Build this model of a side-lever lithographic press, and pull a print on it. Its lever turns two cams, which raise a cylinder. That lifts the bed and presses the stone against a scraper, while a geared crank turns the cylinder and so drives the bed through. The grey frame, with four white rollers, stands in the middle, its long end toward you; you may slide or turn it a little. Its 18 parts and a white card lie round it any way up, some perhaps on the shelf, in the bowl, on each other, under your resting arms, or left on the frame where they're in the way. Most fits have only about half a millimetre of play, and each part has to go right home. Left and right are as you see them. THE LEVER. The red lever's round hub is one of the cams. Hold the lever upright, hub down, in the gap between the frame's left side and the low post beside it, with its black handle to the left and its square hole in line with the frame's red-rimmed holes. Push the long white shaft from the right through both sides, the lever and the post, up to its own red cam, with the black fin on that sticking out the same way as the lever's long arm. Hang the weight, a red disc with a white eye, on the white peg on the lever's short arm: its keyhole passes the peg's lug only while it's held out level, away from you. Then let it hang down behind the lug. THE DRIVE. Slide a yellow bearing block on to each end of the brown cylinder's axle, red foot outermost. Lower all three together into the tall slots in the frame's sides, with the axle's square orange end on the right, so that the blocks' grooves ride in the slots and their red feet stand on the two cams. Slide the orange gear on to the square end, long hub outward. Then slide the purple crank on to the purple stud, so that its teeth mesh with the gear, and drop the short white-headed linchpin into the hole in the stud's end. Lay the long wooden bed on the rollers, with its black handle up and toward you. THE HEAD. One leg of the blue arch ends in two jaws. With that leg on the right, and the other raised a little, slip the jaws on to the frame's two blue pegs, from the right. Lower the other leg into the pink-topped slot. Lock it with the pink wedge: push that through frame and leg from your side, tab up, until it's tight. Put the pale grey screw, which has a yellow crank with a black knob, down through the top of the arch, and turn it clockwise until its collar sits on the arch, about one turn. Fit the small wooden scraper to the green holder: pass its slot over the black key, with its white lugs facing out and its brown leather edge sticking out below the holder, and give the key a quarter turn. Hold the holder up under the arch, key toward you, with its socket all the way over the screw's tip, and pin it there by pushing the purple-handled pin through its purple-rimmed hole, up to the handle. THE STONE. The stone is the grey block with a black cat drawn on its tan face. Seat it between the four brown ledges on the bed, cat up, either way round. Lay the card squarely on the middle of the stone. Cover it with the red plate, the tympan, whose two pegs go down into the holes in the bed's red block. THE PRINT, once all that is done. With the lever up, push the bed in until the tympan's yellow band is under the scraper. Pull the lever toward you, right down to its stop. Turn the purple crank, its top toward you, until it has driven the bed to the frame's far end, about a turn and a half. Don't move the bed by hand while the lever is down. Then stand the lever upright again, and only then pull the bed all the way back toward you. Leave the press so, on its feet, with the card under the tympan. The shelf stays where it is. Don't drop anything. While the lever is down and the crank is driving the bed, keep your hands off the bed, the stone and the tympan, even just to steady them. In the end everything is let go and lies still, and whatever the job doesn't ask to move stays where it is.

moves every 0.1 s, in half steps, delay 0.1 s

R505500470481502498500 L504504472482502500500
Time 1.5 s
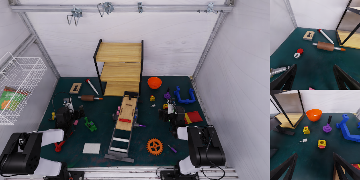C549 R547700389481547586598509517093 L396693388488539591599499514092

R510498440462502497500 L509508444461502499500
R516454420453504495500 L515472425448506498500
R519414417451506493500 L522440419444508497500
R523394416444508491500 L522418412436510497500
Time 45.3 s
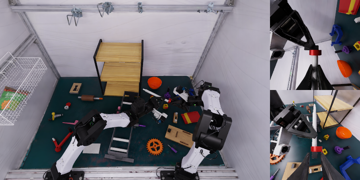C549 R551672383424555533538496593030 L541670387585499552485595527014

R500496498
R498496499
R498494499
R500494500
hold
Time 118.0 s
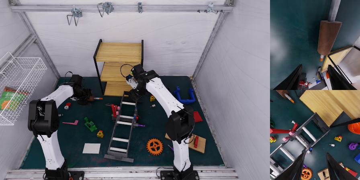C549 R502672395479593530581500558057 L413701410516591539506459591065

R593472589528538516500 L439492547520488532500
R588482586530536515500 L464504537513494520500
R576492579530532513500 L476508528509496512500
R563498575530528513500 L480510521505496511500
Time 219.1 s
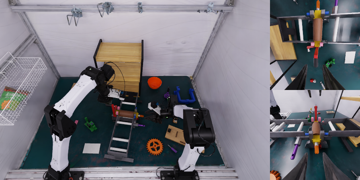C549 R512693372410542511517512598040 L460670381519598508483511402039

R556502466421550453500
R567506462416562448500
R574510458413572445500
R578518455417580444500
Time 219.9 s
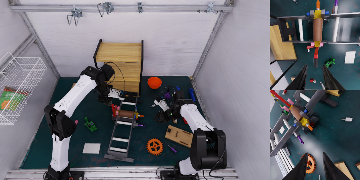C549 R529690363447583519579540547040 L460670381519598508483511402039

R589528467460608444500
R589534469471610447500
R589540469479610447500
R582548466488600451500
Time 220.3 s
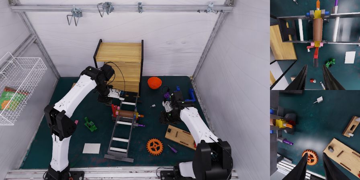C549 R540692358478595523597523499040 L460670381519598508483511402039

R575550470496590456500
R561542479501568463500
R547534491505552470500
R533530502507532478500
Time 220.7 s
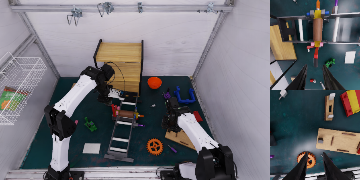C549 R546697352500598522594507466040 L460670381519598508483511402039

R526534506505518485500
R522526507503510487500
R518518508504506489500
R518514508503506487500
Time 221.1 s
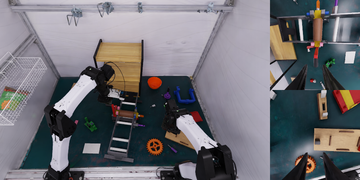C549 R547700352503597523592506461040 L460670381519598508483511402039

R518514506501506487500
R517516504501506487500
R519516504501506487500
R517514502500504490500
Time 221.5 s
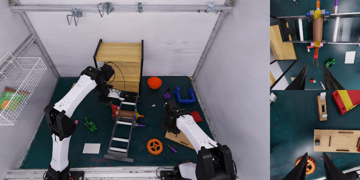C549 R548700353505597524591505460040 L460670381519598508483511402039

R511510502498502492500
R505504503
hold
hold
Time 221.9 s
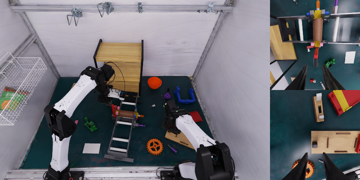C549 R550702353509597523591501459040 L460670381519598508483511402039

hold
hold
R492512508506498501500
R487526515510496498500
R492542518508496498500
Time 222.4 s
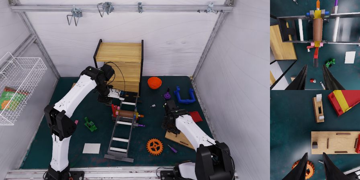C549 R549703353509596525591501460040 L460670381519598508483511402039

R501548520506498501500
R508546517502500501500
R509544510500500500500
R506526509
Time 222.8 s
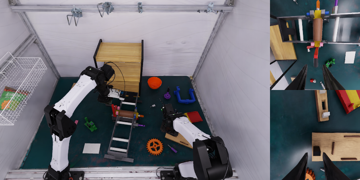C549 R549711354510597524591500459040 L460670381519598508483511402039

R504514507
R504502507
R503500503
hold
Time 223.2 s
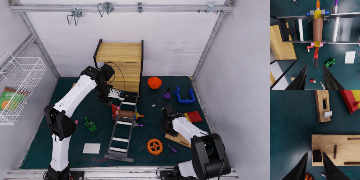C549 R549713355510596525591501459040 L460670381519598508483511402039

R504502499
hold
hold
hold
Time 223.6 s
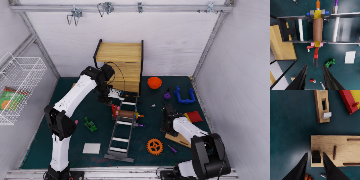C549 R550713355510596524592500460040 L460670381519598508483511402039

hold
hold
R498500499500500502460
R498500499500500502460
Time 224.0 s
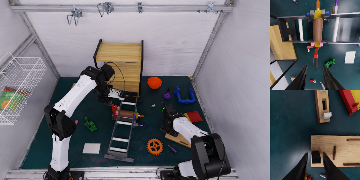C549 R550713355511596524592500460019 L460670381519598508483511402039

R498500500500500502482
R498500500500500502482
R498500500500500502482
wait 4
R499492496498500500490
R500486492496500501490
R498476490496498499490
R495466489494496499490
R493454487493494497490
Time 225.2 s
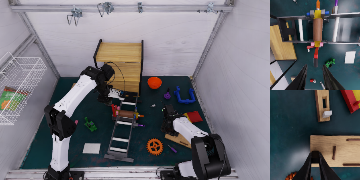C549 R550712353508597521592501461019 L460670381519598508483511402039

R493440489495492497490
R480414484497482495490
R468396477495470495490
R450390471497458495490
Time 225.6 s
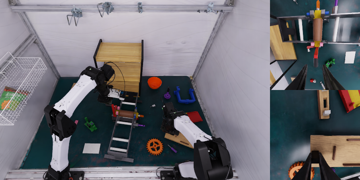C549 R546703352506597521594501467019 L460670381519598508483511402039

R442396464497450495490
R436416458497446495490
R436428458497446495490
R437438459497446495490
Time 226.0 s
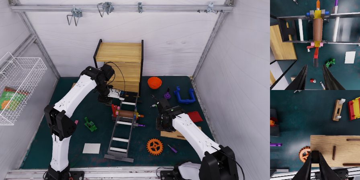C549 R534690349499597523600502493019 L460670381519598508483511402039

R435438462499446494490
R436442464501446496490
R436446464503446495490
R436452464501446496490
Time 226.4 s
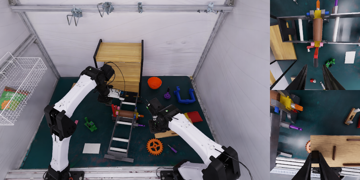C549 R522683343492597521597503522019 L460670381519598508483511402039

R434454466501446496490
R433456469501446496490
R433460469503444495490
R432462467503444495490
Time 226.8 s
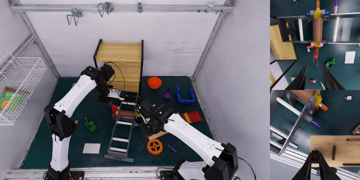C549 R510678337486597518587503549019 L460670381519598508483511402039

R431462467503444497490
R429462468503444497490
R429464470506444499490
R429468468506442499490
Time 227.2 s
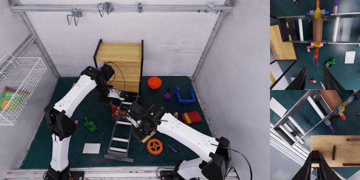C549 R497674331481597513567503574019 L460670381519598508483511402039

R429472468506442499490
R425478469506442501490
R421482469507442503490
R419492470507444504490
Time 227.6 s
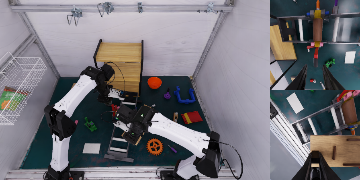C549 R487673326479597508546503589019 L460670381519598508483511402039

R413500473508444508490
R419514478509452510490
R424524483509458510490
R440530490509468510490
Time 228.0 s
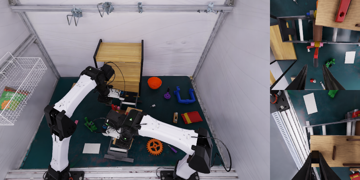C549 R476677321476597503523503597019 L460670381519598508483511402039

R455540490508476506490
R476538493504484501490
R485530495504492499490
R487514499504494501490
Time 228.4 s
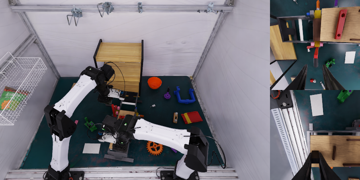C549 R473684319476597501515503599019 L460670381519598508483511402039

R488504501505496503490
R486498501505496503490
R486496501505496503490
R488494501505496503490
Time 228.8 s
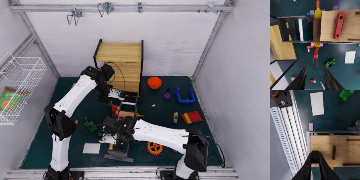C549 R473685319476597501515503599019 L460670381519598508483511402039

R490496500505496503490
R490496500
R492496502
R495496503
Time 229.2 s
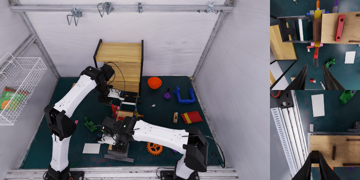C549 R472685319475597501513502599019 L460670381519598508483511402039

R497496505
R497496505
R499496502
R499494502
R499494502
R499496502
R499496502
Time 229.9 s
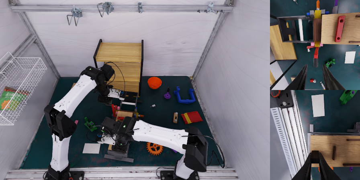C549 R472685319475597502513501599019 L460670381519598508483511402039

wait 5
R503502503
R506506507
R508506508
R507506504
R509506502
R509508502
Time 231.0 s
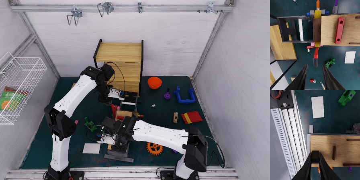C549 R471684319474597502512501599019 L460670381519598508483511402039

R509508502
R509506502
R509506502
R508506500
R506504499
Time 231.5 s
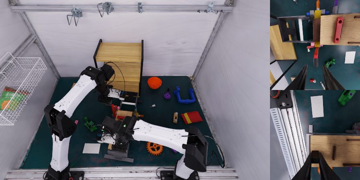C549 R472685320475597502512501599019 L460670381519598508483511402039

R503500497
hold
R500496498
R500496498
R500496498
R500496498
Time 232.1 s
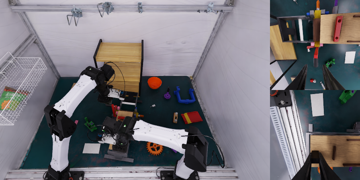C549 R473685320475597502512501599019 L460670381519598508483511402039

hold
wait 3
R498506499
R495510497500502502490
R493518497
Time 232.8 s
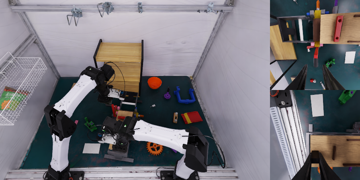C549 R473686320475597502512501599019 L460670381519598508483511402039

R494520499499502504490
R496520501
R498520500
R498512499
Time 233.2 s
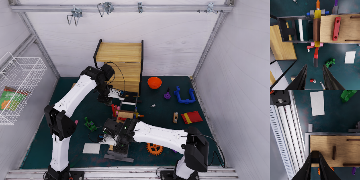C549 R473690320474597502513501599019 L460670381519598508483511402039

R498506500
hold
hold
hold
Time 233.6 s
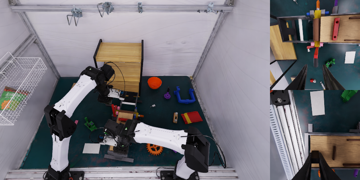C549 R473690320474596503513501599019 L460670381519598508483511402039

R498500500500502500514
R498500500500500500506
hold
hold
R504504499
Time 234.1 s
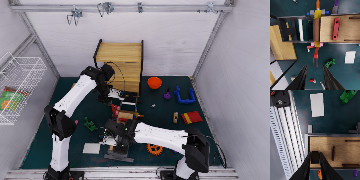C549 R472690320472596503513500599025 L460670381519598508483511402039

R504502499
R504502499
R504504499
R504502499
R504502499
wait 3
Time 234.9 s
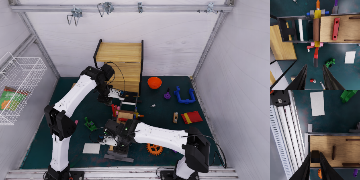C549 R473690320473596503513501599025 L460670381519598508483511402039

hold
hold
hold
hold
hold
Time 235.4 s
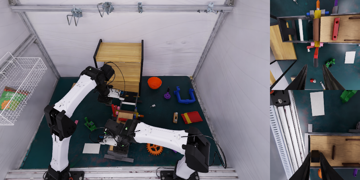C549 R473690320473596503513501599025 L460670381519598508483511402039

hold
R505498497499500496500
R513492495498500492500
R517480494498500490500
R519474495498500490500
R530472495500498492500
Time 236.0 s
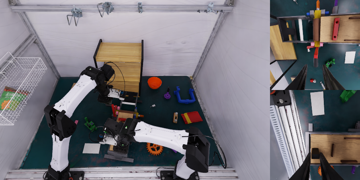C549 R473686320475597502513501599025 L460670381519598508483511402039

R539474493500496492500
R566472493500492490500
R587460494503488493500
R621450506505484495513
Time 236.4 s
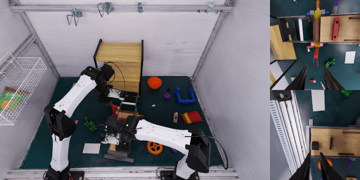C549 R480683320479598501511501599025 L460670381519598508483511402039

R649456512505480495513
R665476529504478491507
R663492537504474489500
R651504555502472489500
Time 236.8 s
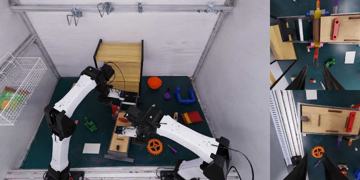C549 R506674330479598507509495599037 L460670381519598508483511402039

R640512563502470491500
R632520571502472491500
R625522577503472493500
R618528583501472494500
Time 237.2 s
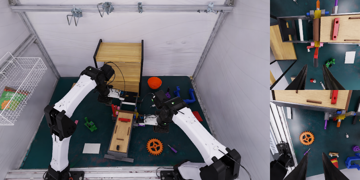C549 R528675344484598509508492599037 L460670381519598508483511402039

R615528594501474494500
R606524602505476497500
R602522609508480498500
R597528613506482499500
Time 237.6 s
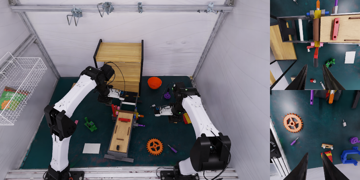C549 R549680361488599507505493600037 L460670381519598508483511402039

R593532616504484499500
R587538617502486500500
R585542614502488500500
R580544613500488500500
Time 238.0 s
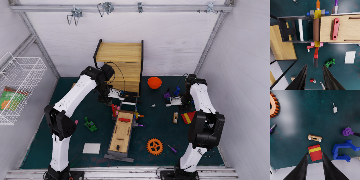C549 R566686382489599509502491600037 L460670381519598508483511402039

R575548610496490501500
R565548600494492501500
R554548582490494502500
R539540559492494502500
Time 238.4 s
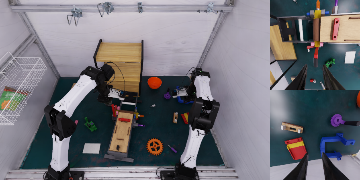C549 R582694406491599513499487599037 L460670381519598508483511402039

R527532545494496501500
R508530515490498502500
R495532497490498502500
R488530482488498503500
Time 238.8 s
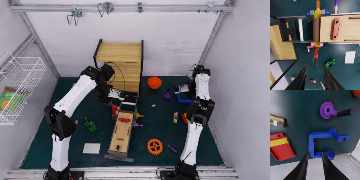C549 R585698413491599514499486599037 L460670381519598508483511402039

R488524482488498503500
R491512488492498502500
R494508491
R494508491
